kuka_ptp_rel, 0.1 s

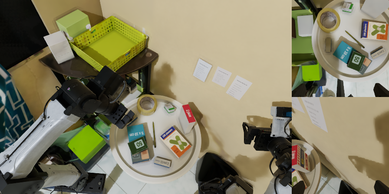R joints -42 38 64 -68 -35 -27, 188 -347 394, 83 2 -55, 2 -100 0, 95. L joints -38 76 93 -81 1 2, 218 133 379, 33 -29 -90, -65 -76 0, 95. Camera -83 31 960, 53 3 -84, 7 -100 1

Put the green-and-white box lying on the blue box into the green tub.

L: PTP_REL {A1 -2.66, A2 1.54, A3 0.52, A4 0.62, A5 0.12, A6 0.19}
